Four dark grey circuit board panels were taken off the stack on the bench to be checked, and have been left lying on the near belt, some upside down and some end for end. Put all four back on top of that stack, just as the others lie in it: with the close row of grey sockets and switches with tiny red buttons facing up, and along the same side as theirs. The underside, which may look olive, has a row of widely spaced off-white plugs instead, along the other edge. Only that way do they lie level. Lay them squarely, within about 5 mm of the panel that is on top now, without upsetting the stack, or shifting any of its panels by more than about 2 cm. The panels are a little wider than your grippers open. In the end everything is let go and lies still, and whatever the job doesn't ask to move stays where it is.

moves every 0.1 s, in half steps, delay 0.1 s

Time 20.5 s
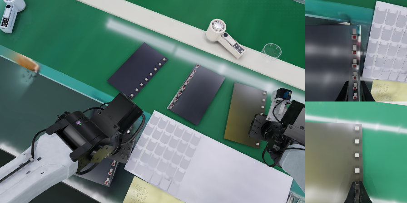C568 R580673307515582556596502472006 L474654286508598517595498469021

hold
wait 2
R500464498 L500476500
R500428500500502502495 L500450500
R488414504505502507495 L503448504501496492500
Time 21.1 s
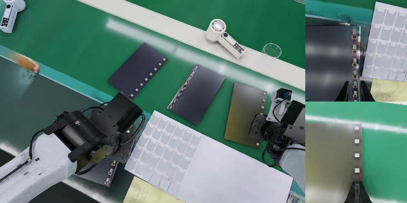C568 R580672305515584553596501471006 L474651286508598517595498469021

R478412516512500514495 L500460502498492486500
R460408531522498525495 L496474501494484475508
R441402540530496534495 L499476506490478465508
R423398549535494541495 L504470514491474455508
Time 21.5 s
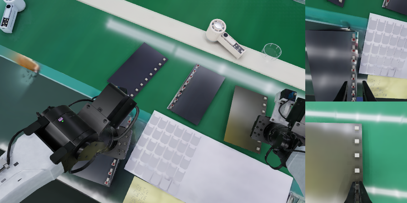C568 R576667302508587549594510467006 L474644288516597520596489475029

R411396552537494545495 L513470516490476451500
R407400553536494547495 L517472518490478449506
R407402553534494549495 L519476519488480447500
R405402553534492549495 L519476519487480445506
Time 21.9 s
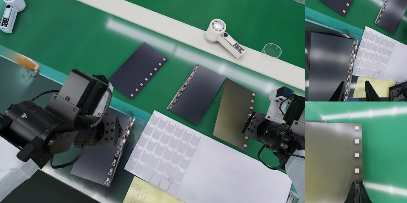C568 R563661303490584553588532466006 L473638292534591521594467490036

R405400553534492551495 L522472521489482445500
R403400552534490551495 L524470525489484443500
R403400552532490552495 L524466527491484441500
R403402550532488552495 L525466530491486441500
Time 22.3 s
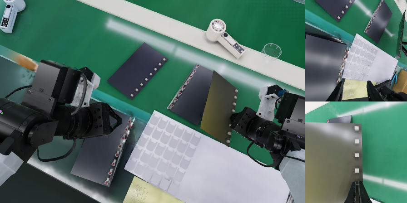C568 R550657305470578555577553466006 L473633297553582523584445503040

R401402550532488552495 L525464530492486438500
R403400550532488552495 L525458532492490438500
R400404546531488554495 L526456534494490438500
R399408542529486554495 L526454536494492436500
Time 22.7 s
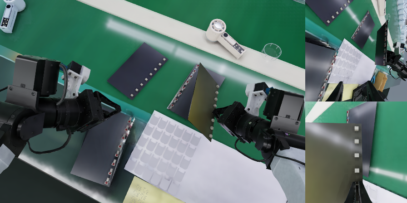C568 R536653308453568556563571467007 L474628302569567527566426514040

R399412538527484554495 L526456538494494436500
R399412538525482555495 L525456541492494436500
R398414536523482555495 L525454545494496436500
R396414533521480555495 L528454546492498436500
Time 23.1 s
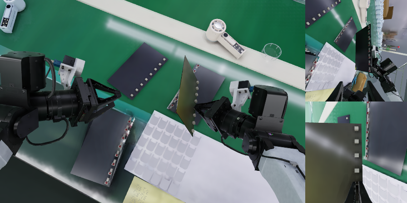C568 R523650310436556554544583466007 L476623308583547531542412521040

R396410531521480555495 L528452546494500438500
R401408530522480551495 L529452542497502444500
R411408528524480547494 L526456534500504451500
R425410524525482541494 L522460527502504459500
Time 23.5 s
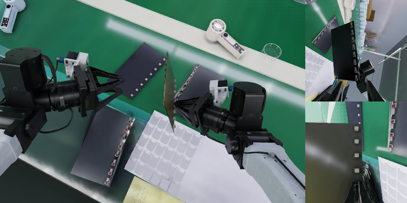C568 R509648312424543548526589463007 L479619314591526533517405527040

R447416521529484530494 L517470516504506471500
R454418515528486526494 L515476508504506477500
R457420513528486524494 L515484504503506481500
R455426511528484522494 L516492501501506484500
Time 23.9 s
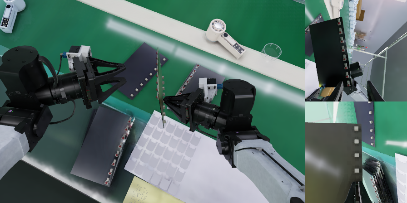C568 R503645313419534547516591461007 L481614318593514535505404527040

R459430509527484520494 L516498501500508486500
R463430508529484518494 L516500499500508488500
R464430506529484518494 L514502500502506489500
R464430506529484518494 L514504498502506489500
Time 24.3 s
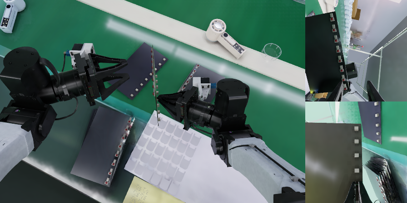C568 R500644314416530545511591460007 L482612319593509534499404527040

R464432504529484518494 L514504498502506489500
R470434503528486514494 L510506498501506494500
R476434502530486511494 L508508497501506496500
R482436501532488509494 L505508495
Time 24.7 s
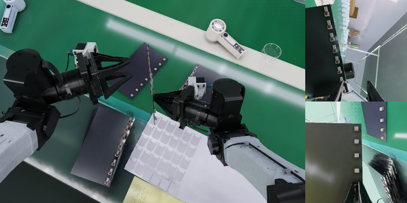C568 R497644314414527544508591459007 L483612320594506534496404528040

R482438503532488507494 L505510495
R484440501532488507494 L505512495
R484440501531488505494 L505512495
R486442502529488506494 L503512493
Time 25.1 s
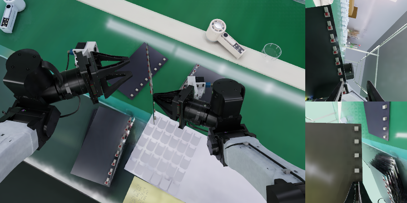C568 R496642314413525543507592461007 L484612320594505534496404527040

R491450506525492504494 L503508493
R493456507523496502494 L501504496
R497462509518498501494 L502502498
R499472508514500500494
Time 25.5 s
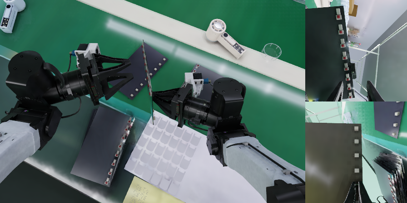C568 R495638314411520542506595469007 L484613319595505532496404526040

R501486506508500501494
R503500504
R502508502
R502510502
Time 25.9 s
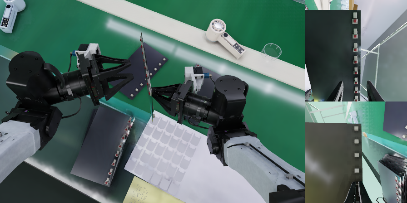C568 R495635315411517542506596474007 L484613319595505531496404527040

R502510502
R502510500
R502510500
R502510500
R502510500
R502510500
R502510500
R502508500
R502506500
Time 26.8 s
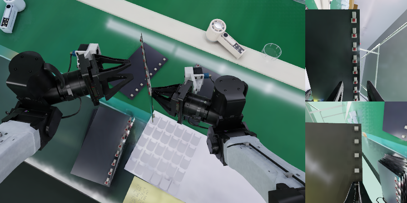C568 R495635315411517542506596473007 L484613319595505531496404527040

hold
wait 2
L513500504
L523500506
L524500508
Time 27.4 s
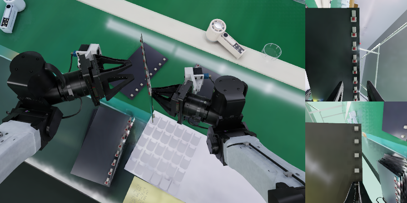C568 R495636315411517542506596473007 L486614318595506530497404528040

L520494513
L517488518504494499500
L517482518506496499500
L515478518508496499500
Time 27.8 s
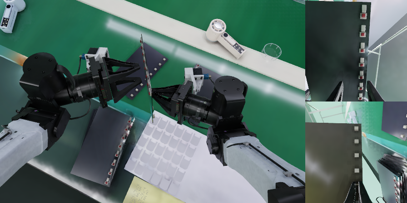C568 R495636314411518542506596473007 L490616318595507530498405530040

L515476516508496499500
L516478514508496497500
L514478514508496497500
L508478515508496497500
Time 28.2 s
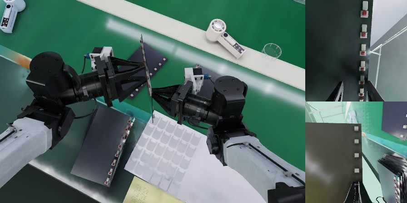C568 R495636315411518542506596473007 L492617319595507530498405531040

L504476514508498497500
L504474512510498498500
L504474510510498498500
L504474510510498498500
L504474510510498498500
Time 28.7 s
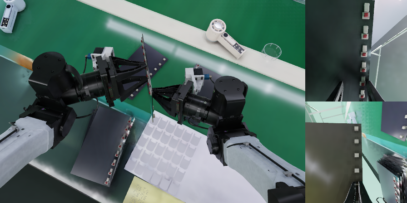C568 R495636315411518543506596472007 L492616320595507531497405531040

L503476508510500498500
L503484504506500499500
R498498498 L500492500
R497498496 L500496498
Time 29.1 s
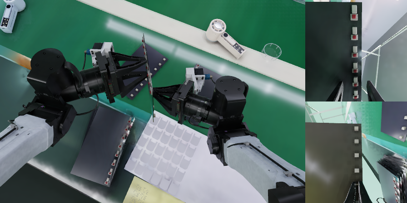C568 R496636315412518543506596472007 L492614321594506532497404528040

R497498496 L500496498
R497498496 L500496498
R497498496
R498498498 L500496498
R498498498
R498498498
R498498498
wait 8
L502498500502500500483
L504498499502500500483
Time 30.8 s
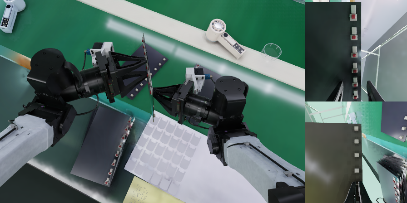C568 R496636315411518543506596473007 L492614321594506532497404528032

L504498499502500500468
L502498500500500500477
L502498500500500500493
L502498502500500500494
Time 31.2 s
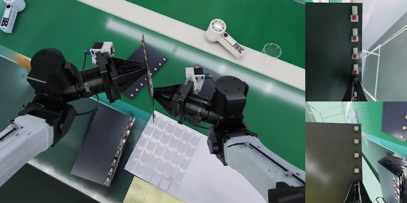C568 R495636315411517542506596473007 L492614321595506532497404528008

L502498502500500500494
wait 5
R500502500 L500500500
R500502498
R504504497498500498514
R506504499498500498509
R527502502498500498513 L484500499
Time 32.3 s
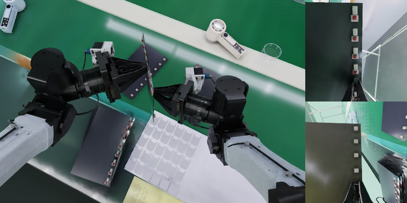C568 R495636315411518542506596471017 L492613321594506532497404527008

R550498506502500500505 L469502495
R552500508499502496505 L462508488501498508494
R549500513498506490500 L459516482500498514494
R543506517495508481500 L455532471500498528494
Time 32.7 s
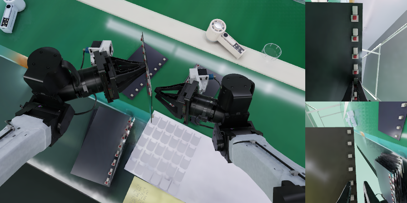C568 R500637314411520540508595470022 L490611320594506532498403524008

R544510521492510475500 L454554463498500537494
R553522528487514468500 L452568455497502547494
R557536529482516462500 L452572453498502551493
R559546529479518457500 L453576449497504555493
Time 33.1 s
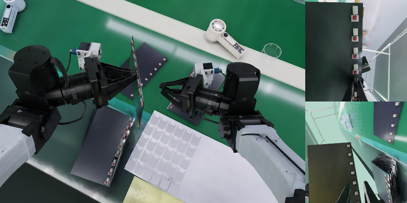C568 R503636318414531540518593467022 L486614314592521532516403518008

R561552529476516453500 L453580447497504557493
R561564529474516451505 L451584445495504559493
R563572528470514450505 L451584443495504559493
R563576525470514448500 L454580442495506559493
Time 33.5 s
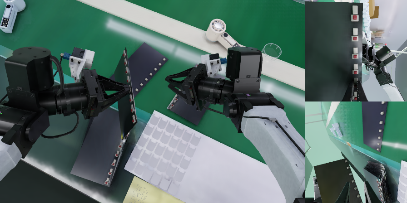C568 R508638323423550540535585460026 L481620308584543532541410512008

R562572523472512448500 L454576442497508559493
R560568519472510448500 L458572442497512559493
R560568519472508448500 L457570444497512557493
R553568516472506448500 L457568446497512557493
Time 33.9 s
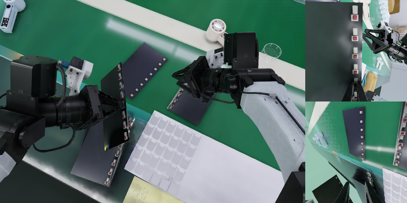C568 R513644329437569536550571451026 L477627301572563530565424505008

R551568512472504448500 L455566448497514557493
R550568510472502448500 L455564448497514557493
R552566510470502448500 L454562451497514559493
R554566510470500448500 L454562453497514559493
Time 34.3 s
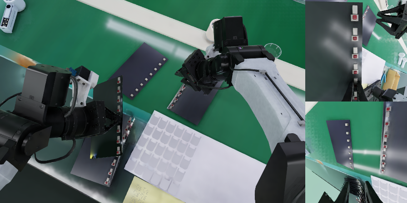C568 R516650333453584528564554446026 L475633295556578526582443496008

R556566505470500448500 L452560455497516557493
R555566501470498448500 L451560457497516557493
R554564498470496448500 L449560459497516557493
R549552490475498459500 L455550469495510543493
